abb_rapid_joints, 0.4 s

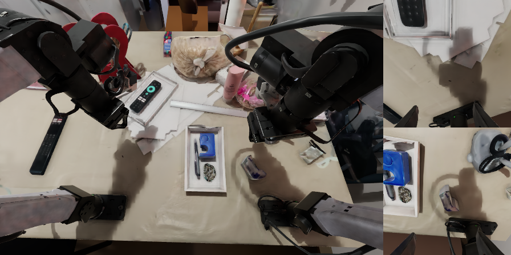R joints 37 84 83 -92 1 28, 183 -174 191, -3 -3 -100, 16 -99 2, 65. L joints -21 86 78 -83 0 10, 232 222 159, -1 1 -100, -51 -86 0, 60. Camera 52 -3 550, 38 2 -92, 3 -100 -1
T_ROB_R: MoveAbsJ [36.7,84.0,83.2,-91.9,0.7,27.6], vmax, fine, tool0;
T_ROB_R: g_MoveTo 65.2;
T_ROB_L: MoveAbsJ [-20.8,86.1,77.9,-83.0,0.3,10.3], vmax, fine, tool0;
T_ROB_L: g_MoveTo 59.7;

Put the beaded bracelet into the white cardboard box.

T_ROB_R: MoveAbsJ [36.1,82.6,84.5,-92.2,0.3,27.7], vmax, fine, tool0;
T_ROB_R: g_MoveTo 64.9;
T_ROB_L: g_MoveTo 60.4;
